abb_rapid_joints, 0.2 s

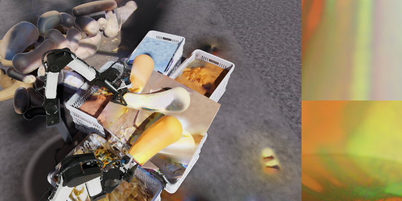R joints 10 123 25 80 -24 -7, 387 -167 16, 78 56 -27, 58 -81 -1, 43. L joints 3 113 55 12 39 4, 454 226 38, 58 -60 -55, -45 -80 40, 94. Camera 328 -664 1098, 19 61 -77, 95 -30 0
T_ROB_R: MoveAbsJ [10.5,122.5,25.2,79.9,-24.1,-6.9], vmax, fine, tool0;
T_ROB_R: g_MoveTo 42.7;
T_ROB_L: MoveAbsJ [2.9,112.6,55.3,12.5,39.0,3.6], vmax, fine, tool0;
T_ROB_L: g_MoveTo 94.0;

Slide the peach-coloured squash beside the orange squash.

T_ROB_R: MoveAbsJ [8.0,122.5,25.5,79.6,-26.6,-8.5], vmax, fine, tool0;
T_ROB_R: g_MoveTo 42.1;
